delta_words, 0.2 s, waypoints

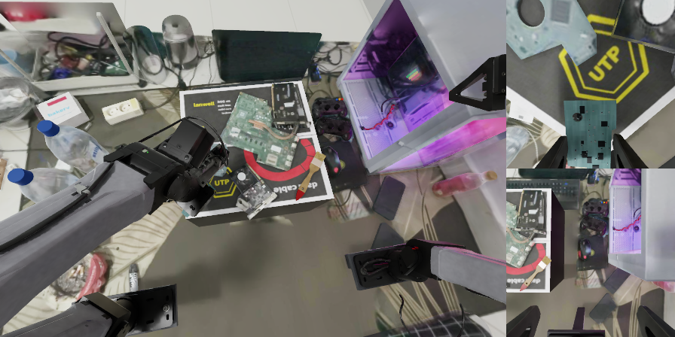R 389 263 239, -6 90 44, 99 -1 15, 92. L -94 526 125, 10 99 12, 77 0 -64, 44. Camera 565, 7 94 34, 100 -7 0

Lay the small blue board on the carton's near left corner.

R right 0 L right 4 up 3 away 5 tipaway 4 cw 1 tipright 4 close 7
